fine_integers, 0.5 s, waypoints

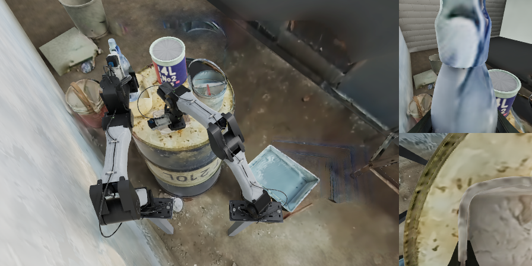R 336 137 938, -3 22 -98, 93 37 6, 5. L 411 296 1223, 98 17 -10, 17 -98 0, 61. Camera -181 -3 1861, 47 2 -88, 3 -100 0
33637,13690,93771,-16629,-24764,-2494,514,41055,29581,122265,-22383,-1964,-20249,6129

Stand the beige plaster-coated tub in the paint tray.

33816,13755,94702,-16599,-24788,-2905,0,41043,29572,122276,-22379,-1963,-20257,2177
